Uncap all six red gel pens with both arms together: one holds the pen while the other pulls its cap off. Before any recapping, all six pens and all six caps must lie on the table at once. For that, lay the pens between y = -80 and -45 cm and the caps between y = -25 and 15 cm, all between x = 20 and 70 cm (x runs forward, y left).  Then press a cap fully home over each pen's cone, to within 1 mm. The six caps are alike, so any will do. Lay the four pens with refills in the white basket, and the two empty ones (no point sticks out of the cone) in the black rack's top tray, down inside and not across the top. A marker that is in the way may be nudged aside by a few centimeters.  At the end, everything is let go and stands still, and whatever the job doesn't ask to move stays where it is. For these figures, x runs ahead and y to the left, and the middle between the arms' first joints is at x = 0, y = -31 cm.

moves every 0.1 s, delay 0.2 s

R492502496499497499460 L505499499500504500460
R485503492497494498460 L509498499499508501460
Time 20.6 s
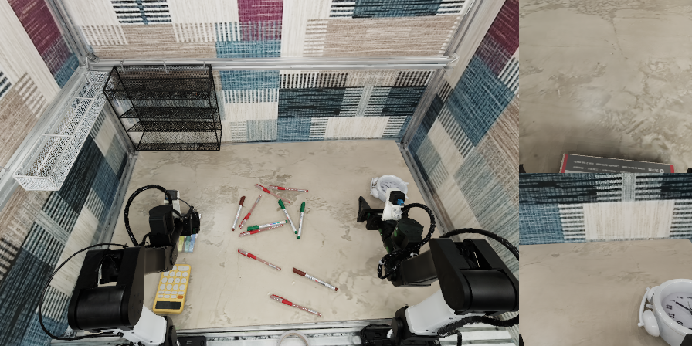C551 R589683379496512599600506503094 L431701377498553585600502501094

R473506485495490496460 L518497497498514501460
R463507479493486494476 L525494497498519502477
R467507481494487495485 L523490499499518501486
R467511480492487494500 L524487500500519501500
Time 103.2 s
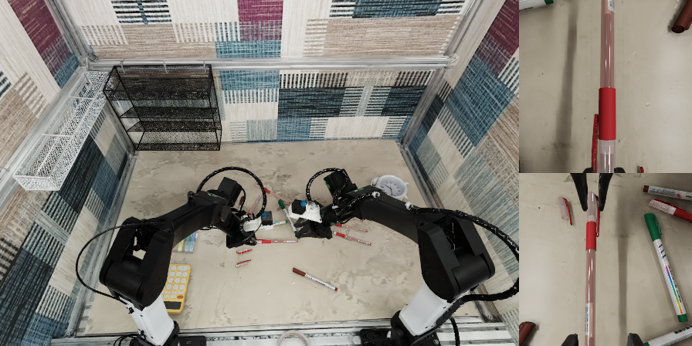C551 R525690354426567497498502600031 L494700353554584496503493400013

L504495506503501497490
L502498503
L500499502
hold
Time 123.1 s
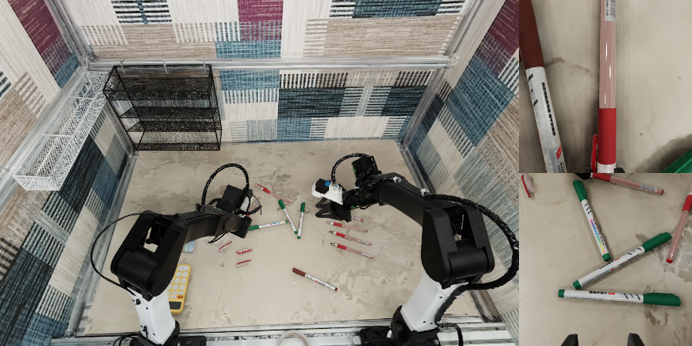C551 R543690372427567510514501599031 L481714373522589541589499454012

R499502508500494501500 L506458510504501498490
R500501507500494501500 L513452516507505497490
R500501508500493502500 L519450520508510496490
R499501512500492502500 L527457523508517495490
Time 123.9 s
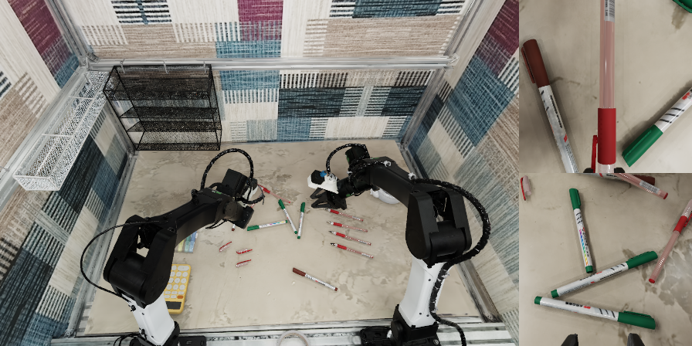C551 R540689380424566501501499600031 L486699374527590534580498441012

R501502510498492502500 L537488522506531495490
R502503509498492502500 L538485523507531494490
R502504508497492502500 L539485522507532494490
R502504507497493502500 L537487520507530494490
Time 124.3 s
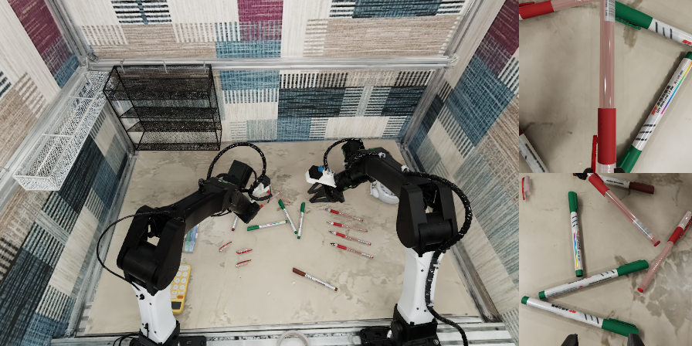C551 R538689385424565496493498600031 L493699378536590524562496422012

R503504505497493502500 L534489517506528494490
R503504503497494502500 L530491514506524494490
R504503500496496502500 L524491511506518494490
R505504499496497501500 L523491511506515494490
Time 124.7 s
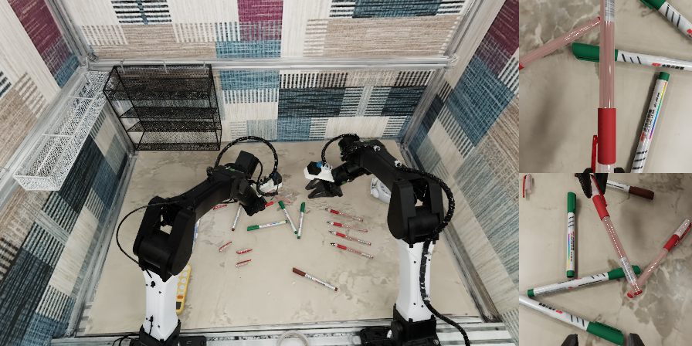C551 R537689388423564491486497599031 L500699382542590515542495410012

R505504500496498501500 L523491512506514494490
R504504502497498501500 L525490515507514494490
R504505503497498501500 L525491515506515494490
R504505502497498501500 L525492513506515494490
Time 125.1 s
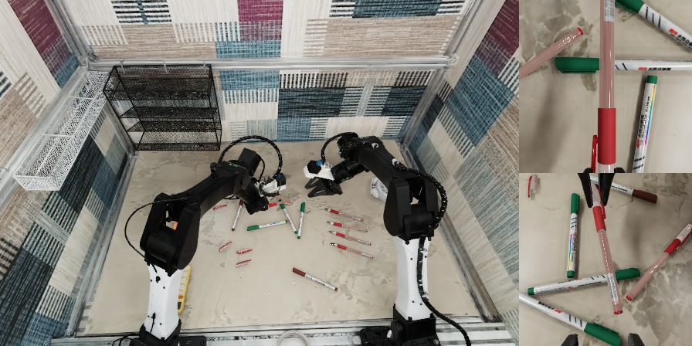C551 R537689389423563488482498598031 L502699382543590510533495406012

R504505502497498501500 L524492513506513493490
R505505500496499501500 L520493510506510493490
R505505499496499501500 L519492509506508494490
R505505498496500501500 L518490510506506494490
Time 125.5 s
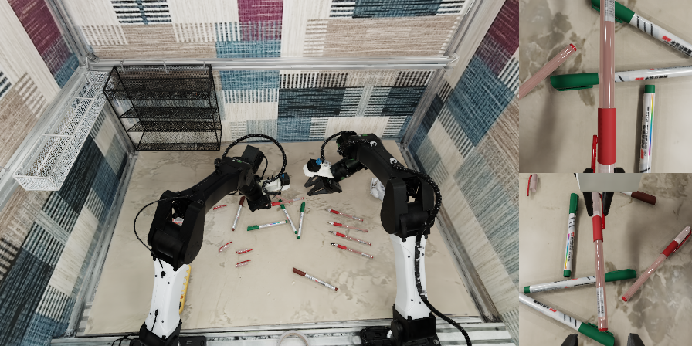C551 R537688390424563486480497598031 L505700383544589506525494403012

R505505499497500501500 L518490511506505494490
R505506499497501501500 L517490513506505493490
R504505500 L517491513506504493490
R502504500 L515492511506504494490
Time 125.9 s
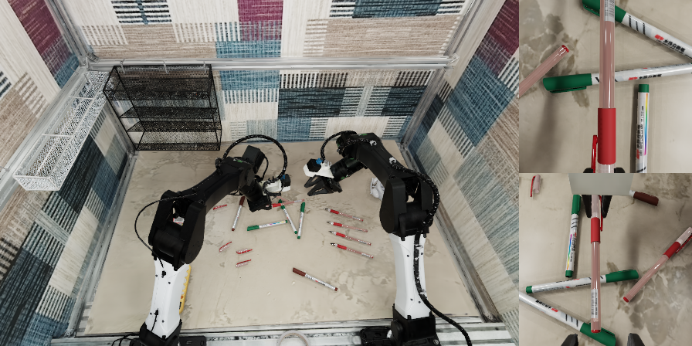C551 R538689390423562485480499598031 L506700383545589505522494403012

R500502499 L511494508505502496490
L507496506503501497490
L503498505
L500499503
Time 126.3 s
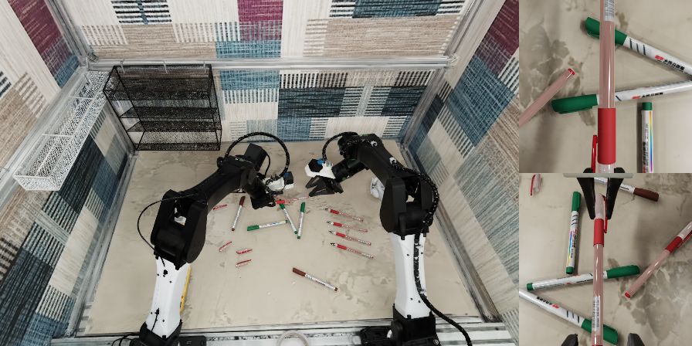C551 R538690390423562485481500598031 L509698385549587507519498402012

hold
L498500500
L498500500
L498501500
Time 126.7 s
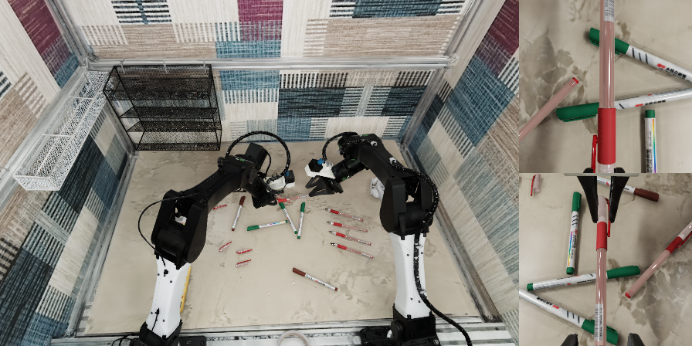C551 R538690390423562485481500598031 L510698386550586508519498402012

L498501500
L498500500
L498501500
hold
R496506498
R493510497
R492512497
R490508499
R489504501
R490500501503500500500
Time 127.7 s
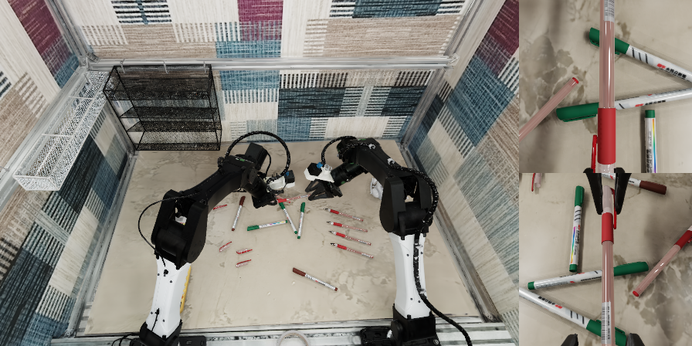C551 R538695388423562483481503598031 L510698386550586508519498402012

R492500502503501500500
R494501502
R495502501
R495499502503500500500
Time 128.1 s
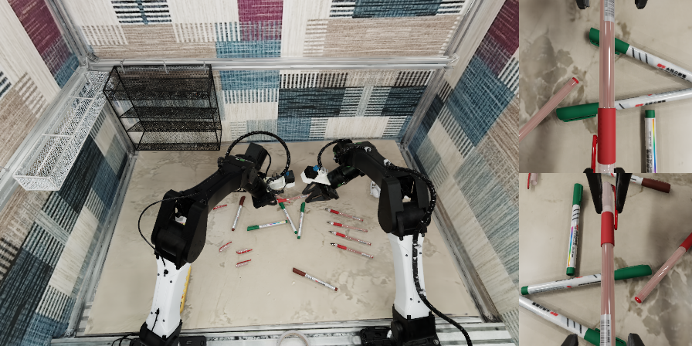C551 R536697388423562483481503598031 L510698386550586508519498402012

R495496502503500500500
R495494502503500500500
R496494502
R496494502
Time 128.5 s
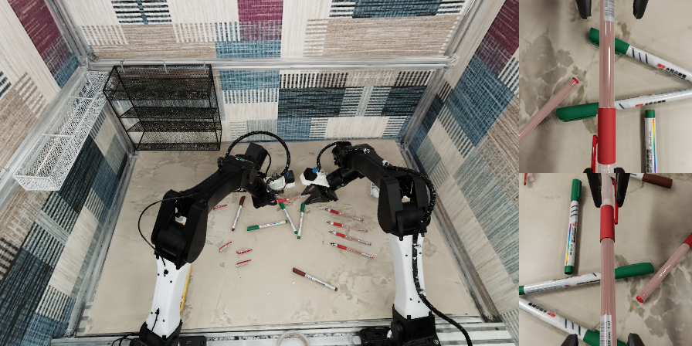C551 R535699388423562484481503598031 L510698386550586508519498402012

R496494501
R497494501
R498494501
R500494501
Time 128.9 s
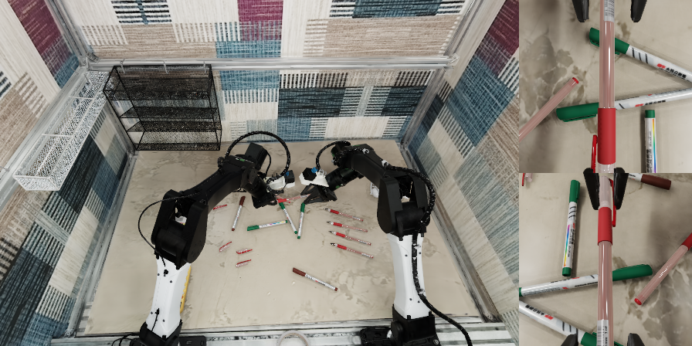C551 R534699388423562484481502598031 L510698386550586508519498402012

R501494501
R501495500
R501497500
hold
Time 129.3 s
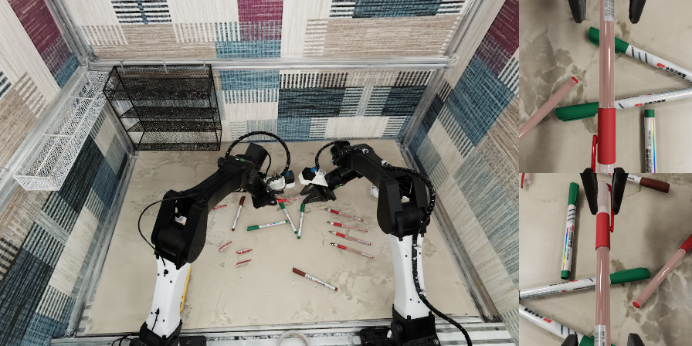C551 R534697388423562485481501598031 L510698386550586508519498402012

hold
R501502500
R501502500
R501502500
R501502500
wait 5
R500501500500500500469
R500501500500500500469
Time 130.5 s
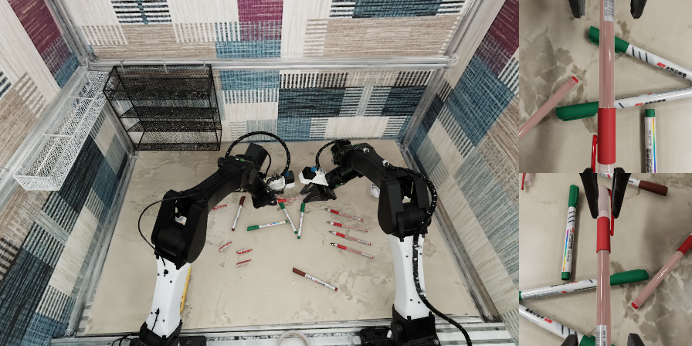C551 R534697388423562485481500598031 L510698386550586508519498402012

R500501500500500500487
R500501500500500500494
R500501500500500500494
R500501500500500500494
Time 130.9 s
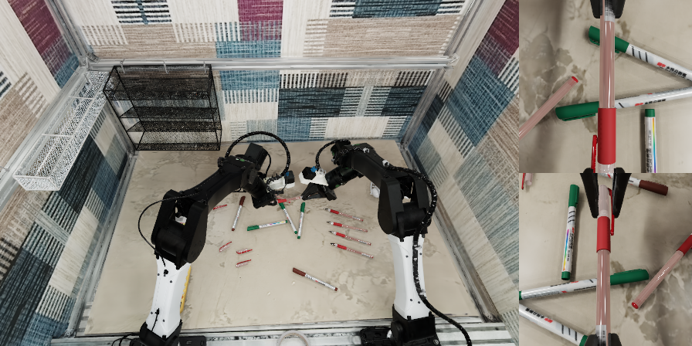C551 R534697388423562485481500598008 L510698386550586508519498402012

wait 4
R504501501 L496499499
R508500502 L493499499
R514500503 L487499497
R520500504 L479498495
R530499506 L468497494
R539498510 L457496495
R547499509500506502493 L451496506
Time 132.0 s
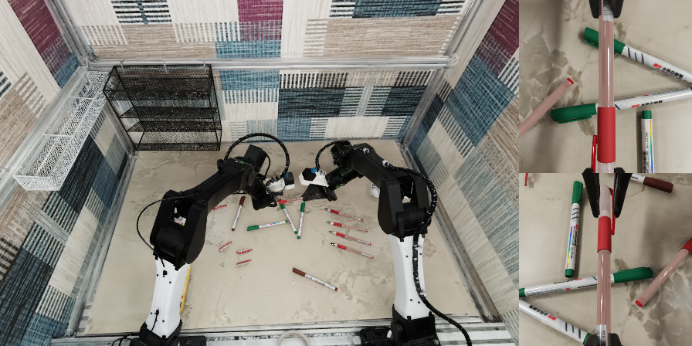C551 R536697388424563484480501598008 L508699384551585508519497402012

R542501502499509502493 L459494514502501501490
R537503493497512502493 L467491523504502499490
R534494495500515502493 L470491528504502499490
R523485503504512502493 L481495523503502498490
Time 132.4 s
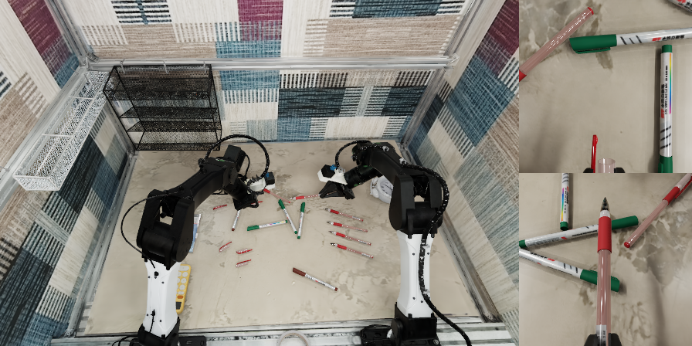C551 R553701389423563490490504599008 L491700387548588508524496403012

R527483508506515502493 L481506521
R532488507504517502493 L479513519498502499490
R526493503502515503493 L484510517
R531496506502517503493 L481511519500501498490
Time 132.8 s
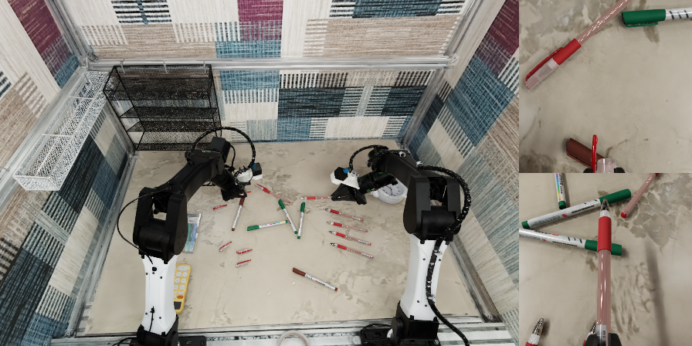C551 R562699388423564502505502600008 L483699395547588511525499403012

R533499507503518503493 L481512519
R529499505503516503493 L485512519501502497490
R527505507504515502493 L483516520500501498490
R522509508504513502493 L484516518
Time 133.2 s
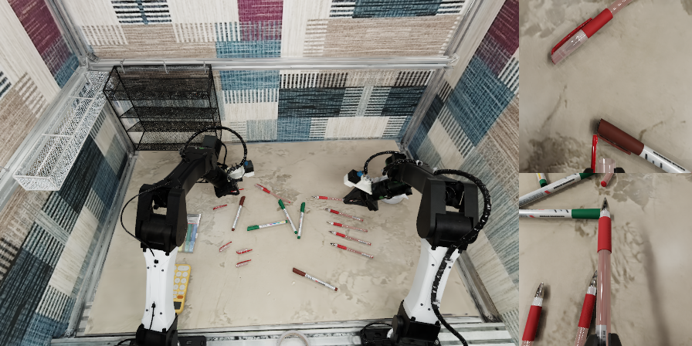C551 R573702387425564515522503597008 L475704402546588512527499404012

R517512507504511502493 L486514517
R512512508504507502493 L491515512500502497490
R507509510505504502493 L495515507500502497490
R503509509504502502493 L499514505500502497490
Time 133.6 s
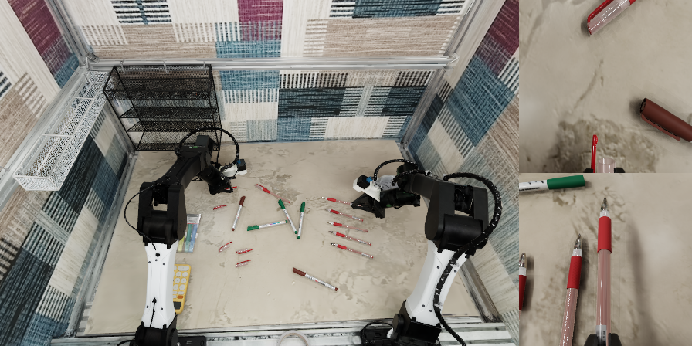C551 R579707387427564524534503594008 L469709407545588512529498404012

R500508506502501502493 L502510505501502497490
R500510503 L503509505502502497490
R499512502499501503493 L503507505502502497490
R499515501499501503493 L503509504502502497490
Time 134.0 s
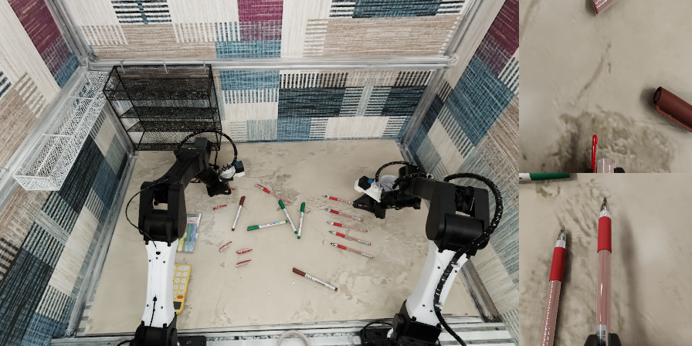C551 R580708389428563528535498594008 L469712407545588511529497404012

R499517500498500503493 L502511502501502497490
R499517500498500503493 L502513501500502497490
R499515500498500503493 L502513501500502497490
R499511500499500503493 L502511501500502497490
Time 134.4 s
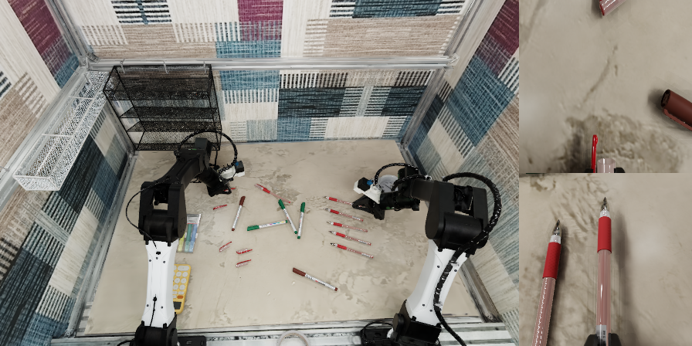C551 R580711389428563528535498594008 L469713408546588513529499404012

R499508500499500503493 L502509500500502497490
R499507500499500503493 L502507500500502497490
R498507499498500503493 L502507500500502497490
R498507499498500503493 L502506500500502497490
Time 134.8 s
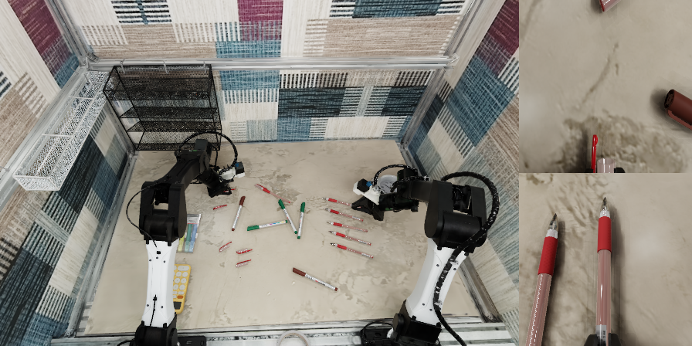C551 R580712390428563528535498594008 L469714408546588513529499404012

R499505499498500503493 L502506500
R499502500 L501505500
L501503500
L501503499
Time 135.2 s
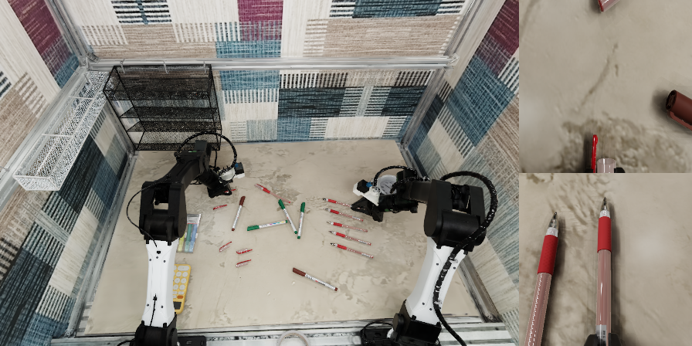C551 R580713389426562528535500594008 L469715408548587512527498404012

L501503499
L500503499
L500503499
L500503499
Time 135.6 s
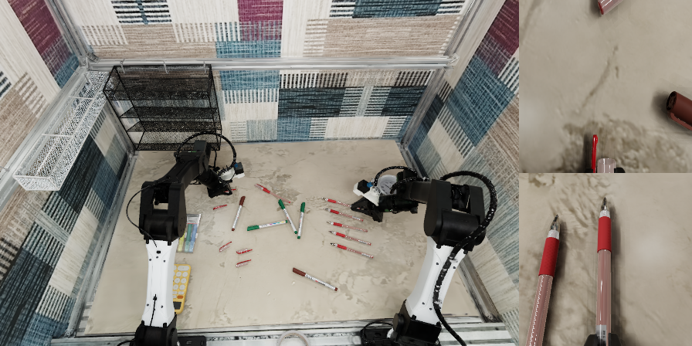C551 R580713389426561528535500594008 L469715408549586512527499404012

L500503499
L500503499
L499503499
R502501500 L499502499
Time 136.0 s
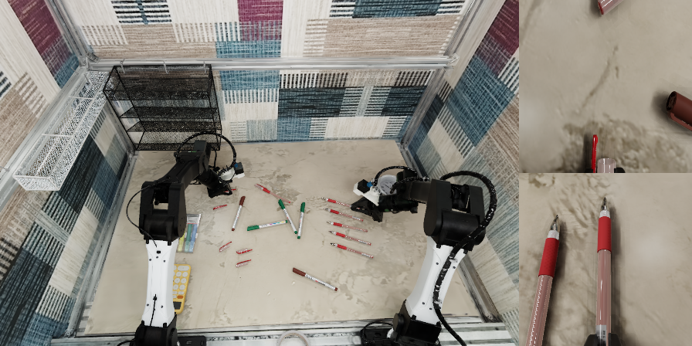C551 R580713389426561527535501594008 L469715408549586512527499404012

L499503499
L499502499
L499502499
R501498500500500499524 L499499499499500501520
R501495500500500499524 L499496499499500501520
R500492500500500499519 L499493500499500501517
R499489497 L498491501
R498487497 L498490501
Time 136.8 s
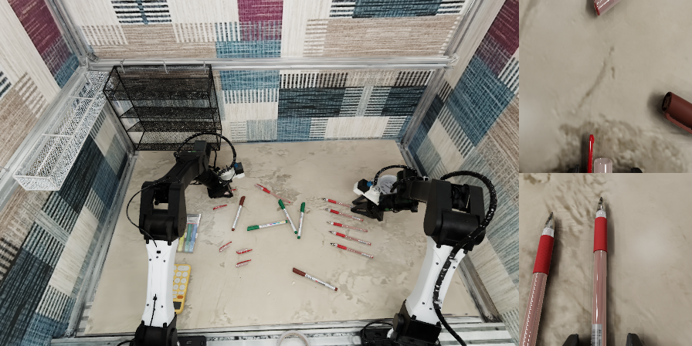C551 R580713390427562528535500594030 L469715408549586511527497404031

R498486498 L498490501
R498470498 L498477502
R498455498 L498463502
R489443501502501502500 L498451503
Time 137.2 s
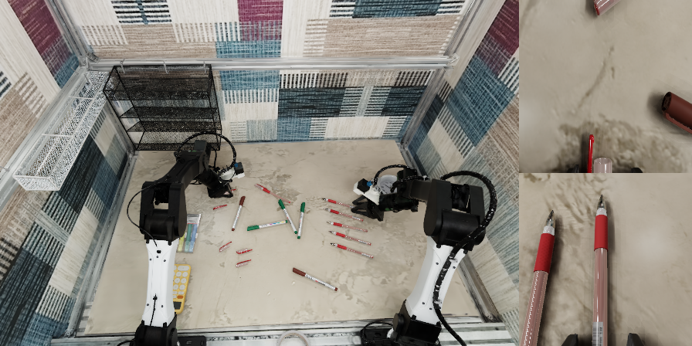C551 R581713389427563526535501594030 L469715408549587510527496404031

R478435505504502502500 L499442504503499501500
R464447507504503502500 L501447499503500499500
R453463507502503502500 L502454493502500498500
R450476508502505502500 L503458490502501497500
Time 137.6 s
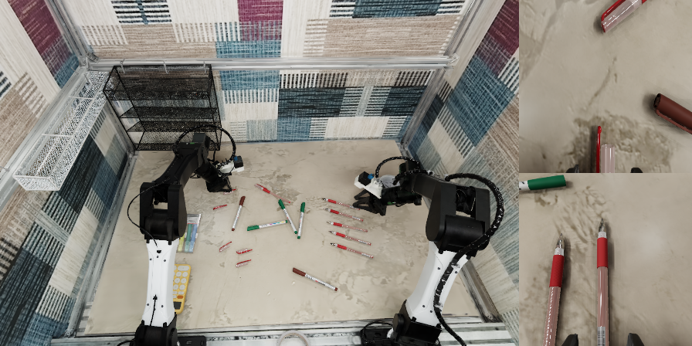C551 R577701390429565527537501593030 L469705409548587511527497404031

R466484505501505503500 L504458493504501497500
R469483508503506503500 L506457494507501495500
R466479512505506502500 L509456493508501493500
R459478513505507502500 L510456492509502491500
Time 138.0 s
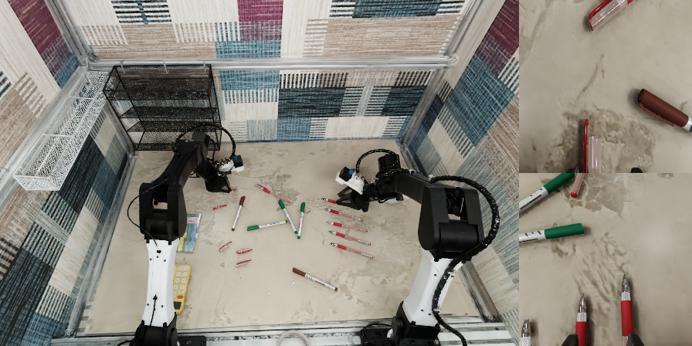C551 R564701391430567526538505592030 L469705406548588506527492404031

R464477510506504503500 L510457499510501492500
R464478511506505503500 L511459500511502492500
R464479511506506503500 L512460498511502491500
R458479513506506503500 L512460495511502490500
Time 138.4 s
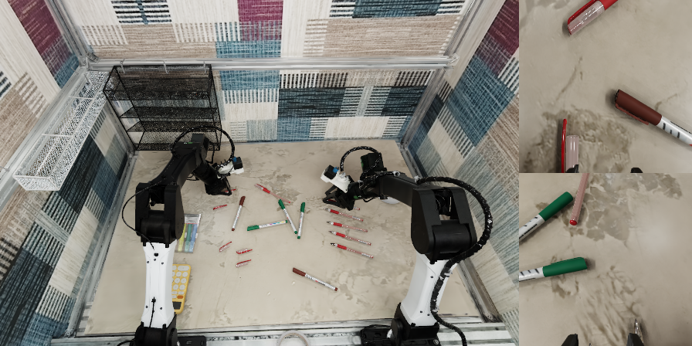C551 R552701392433569528542505591030 L470704402552586506526491404031

R464479509506504503500 L511459499511502491500
R464480510506504503500 L513457499512502490500
R464483513505506503500 L515457496513503489500
R460484515505506503500 L516459491512503488500
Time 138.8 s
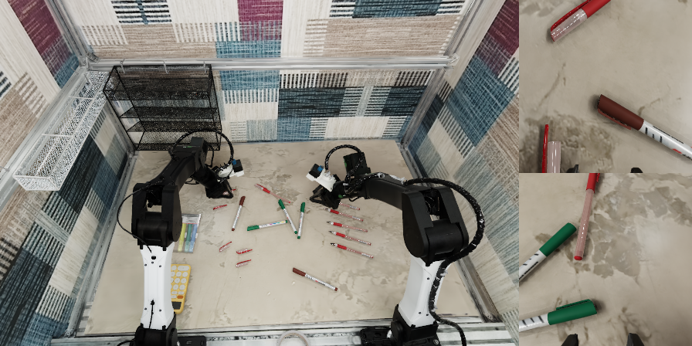C551 R541701393435570530545503589030 L472703399556583506525490404031

R464484514505504504500 L515458495512503489500
R468485514505503504500 L516458497512503489500
R474487514505504504500 L516459497512503489500
R475486514505503504500 L516460494511503489500
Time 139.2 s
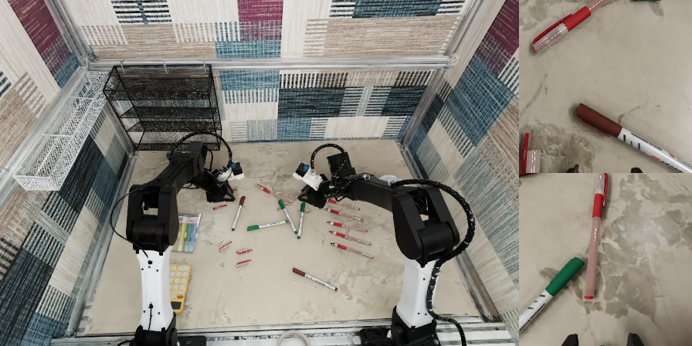C551 R531701395438571533549503587030 L474702395561579507523490403031

R475486512505502505500 L515461495511503490500
R476484511505501505500 L515460498511502491500
R480484510505501505500 L514461499511502491500
R482484510505501505500 L513462499511502492500
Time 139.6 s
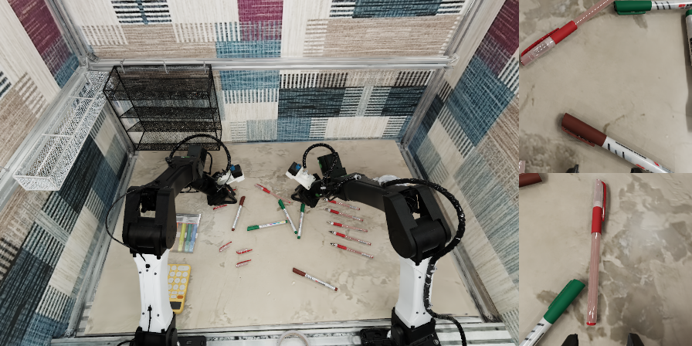C551 R527702396440572535552502585030 L476701392566575507522491403031

R482484509505500505500 L512462499510502492500
R481484509505500505500 L512463499509502492500
R481484509506500505500 L512463499509502492500
R484484508506499505500 L511463500509502493500
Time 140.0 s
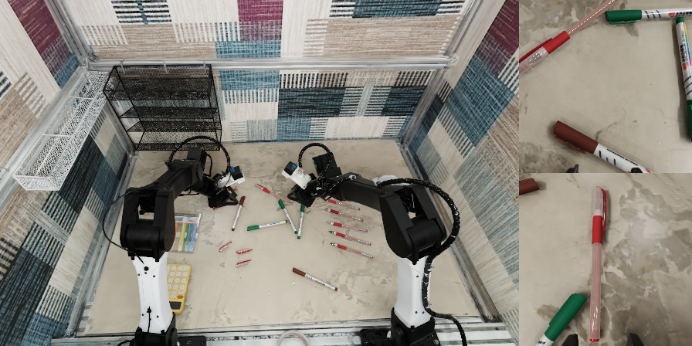C551 R524703397441572536554502584030 L477701391569572508520492402031

R487483507506499505500 L510463501509501494500
R489483507505499505500 L509463502509501495500
R489482507505499506500 L509464502508501496500
R489482507505498506500 L508465502508501496500
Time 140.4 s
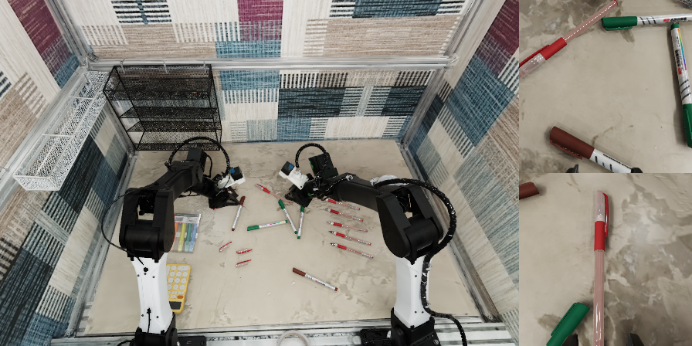C551 R523703397442573536554502584030 L478700390570571509520493402031

R489483507505498506500 L508465502508501496500
R489484505505498505500 L507468502507501496500
R491488503504498504500 L504476502505500497500
R494492500502498503500 L502488502503500498500
